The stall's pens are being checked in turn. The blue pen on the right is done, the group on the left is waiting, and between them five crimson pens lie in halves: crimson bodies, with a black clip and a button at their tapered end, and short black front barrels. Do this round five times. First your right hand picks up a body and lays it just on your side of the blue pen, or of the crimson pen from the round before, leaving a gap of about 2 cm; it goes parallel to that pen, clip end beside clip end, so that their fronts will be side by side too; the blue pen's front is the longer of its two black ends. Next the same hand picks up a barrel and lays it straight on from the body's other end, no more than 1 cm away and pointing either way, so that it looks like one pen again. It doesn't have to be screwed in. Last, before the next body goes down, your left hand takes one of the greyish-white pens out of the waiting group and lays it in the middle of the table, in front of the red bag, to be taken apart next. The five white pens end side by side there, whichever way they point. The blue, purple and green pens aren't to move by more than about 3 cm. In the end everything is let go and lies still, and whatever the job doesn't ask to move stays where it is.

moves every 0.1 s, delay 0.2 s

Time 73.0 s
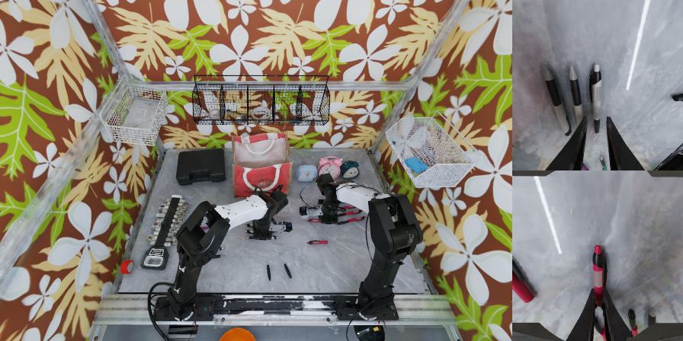C551 R573725358501600501504499600010 L506716339499600500502500400022

R504451496500511500490 L422489483499494501500
R507450499502521500490 L422492484501495500500
R515466494501537500491 L424492484502496498500
R522480491499551500491 L425492486503497498500
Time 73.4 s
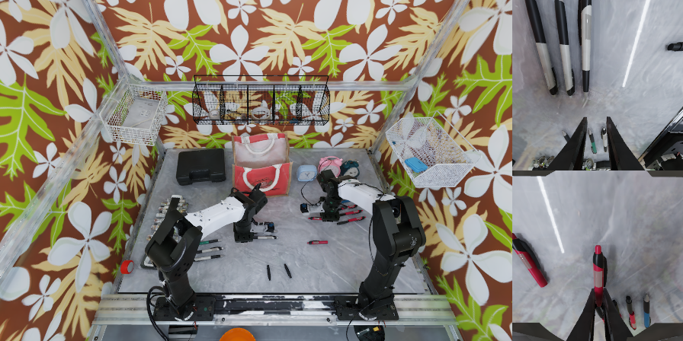C551 R573716358501600501510499599010 L482713332497600497512497401022

R527488491499563500491 L432496488503499498500
R529491491499569500491 L439500489503501498500
R528491491500572500491 L456507490502504499500
R527491492501574500491 L470511494502505499500
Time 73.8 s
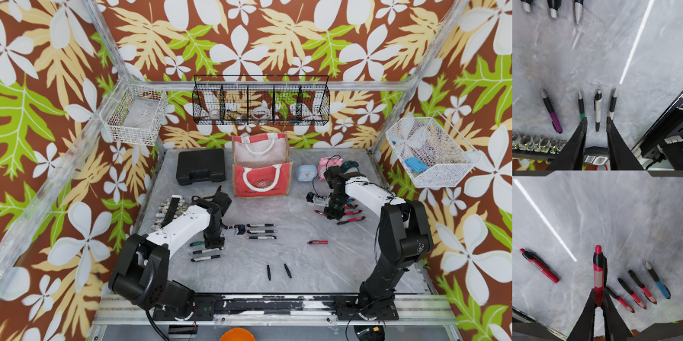C551 R579713357502600498558500581010 L458712326499600498522498402022

R527491493502575500491 L486513499502506499500
R527491494502576500491 L494513503503506499500
R527491495502576500491 L498510505503504499500
R526491495503576500491 L499508505503503499500
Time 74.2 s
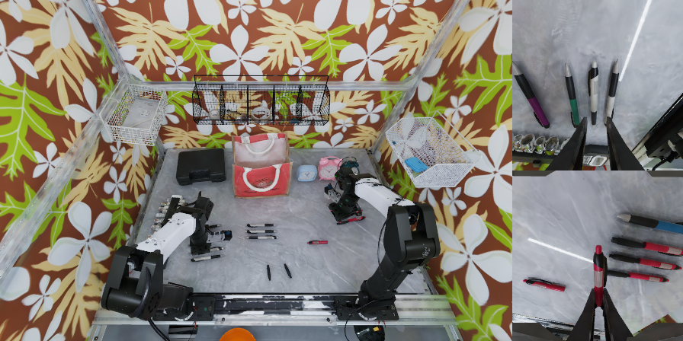C551 R587713354502600496597499524010 L451717323499600497520498402022

R525491494503575500491 L498504504502502499500
R525491494503575499491 L498501503
R526491496503574499491 L498500502
R526491496503573499491 L498500501
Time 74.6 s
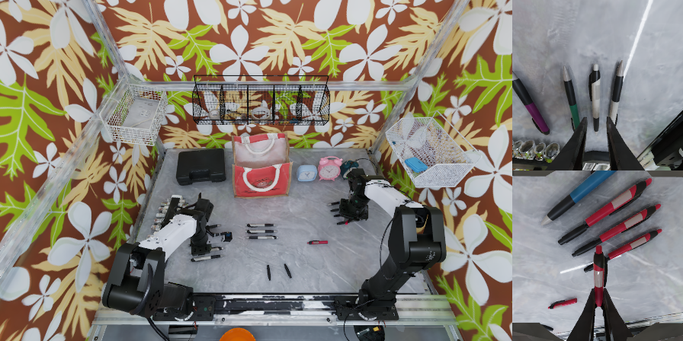C551 R595713353501600496589497454010 L451719324499600499518499402022

R525495496503563499491 L498499500
R523497496503554499491 L498499500
R517503498503537499491
R513507501504524499491
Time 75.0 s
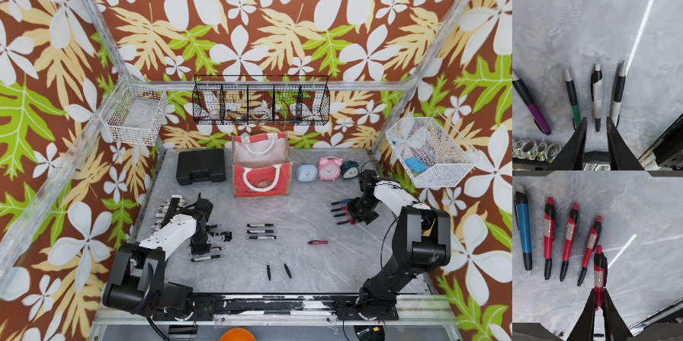C551 R602713352499600495544495410010 L451719325499600499518499402022

R508510503504513499491
R506512504504508499491
R505510505503505499491
R505508504503504499491
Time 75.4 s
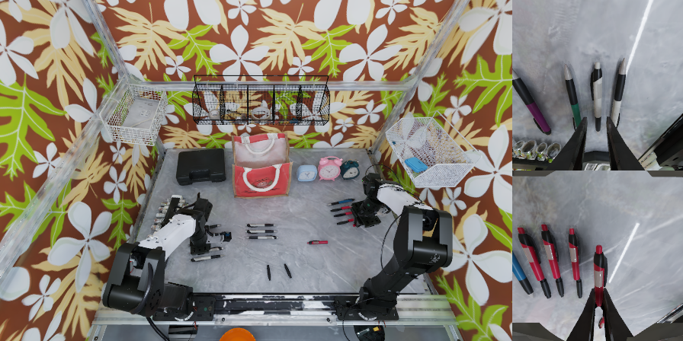C551 R604717351499600496528496404010 L451719325499600499517499401022

R505505504502503499491
R505502502502502499491
R505500502
R505500501
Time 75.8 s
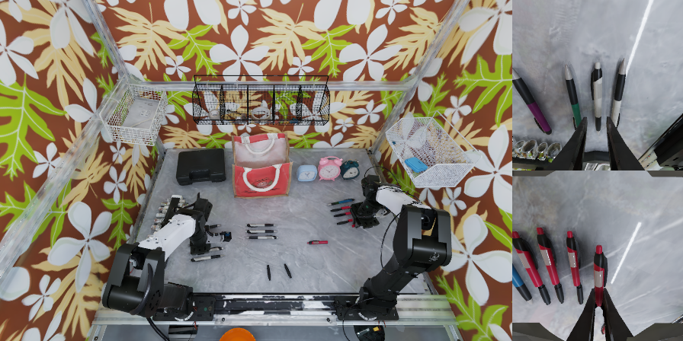C551 R604719351499600497526497404010 L451719325500600500517500401022

R505500501
R505500501
R504499500
R503500500
